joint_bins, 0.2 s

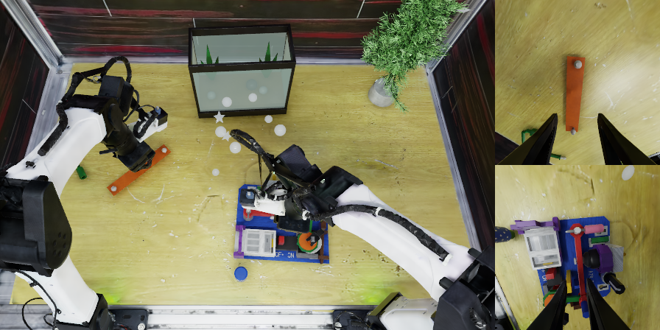R joints 39 88 61 -48 -7 -43, 234 -90 101, 13 25 -96, 99 -14 10, 28. L joints -7 110 84 -58 4 36, 378 253 83, 10 -7 -99, -68 -73 -2, 54. Camera 4 -5 857, 42 -1 -91, 0 -100 1

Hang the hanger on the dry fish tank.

129 139 139 114 135 124 77 129 135 133 128 127 130 152
